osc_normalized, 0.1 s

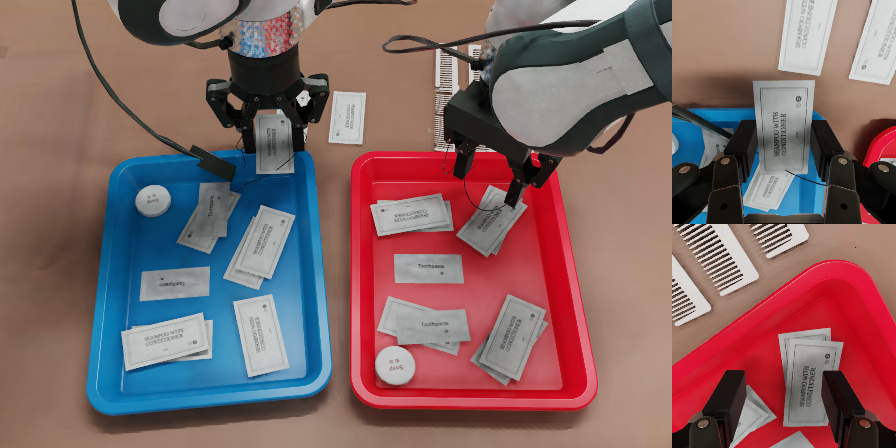R 444 -188 48, -2 -2 -100, -59 -81 2, 57. L 501 78 61, 1 2 -100, 6 -100 -2, 46. Camera -3 -5 702, 51 1 -86, 0 -100 -1

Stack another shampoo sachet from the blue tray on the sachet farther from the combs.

[0.000, 0.000, 0.000, 0.006, -0.001, 0.002, -0.40, 0.107, -0.007, -0.014, 0.000, 0.002, -0.035, 0.13]
